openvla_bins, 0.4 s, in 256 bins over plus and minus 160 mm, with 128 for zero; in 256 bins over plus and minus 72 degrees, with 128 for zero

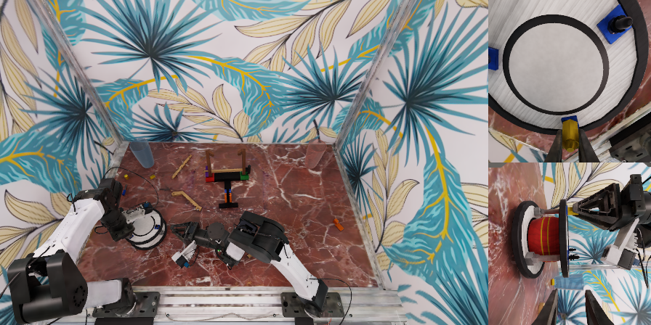R -257 248 848, -96 -22 15, 2 -63 -77, 29. L -415 254 816, -2 63 77, 64 60 -48, 15. Camera 911, 2 -63 -78

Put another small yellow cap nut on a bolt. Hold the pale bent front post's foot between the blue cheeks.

131 117 143 104 138 140 93 128 125 124 128 128 128 82
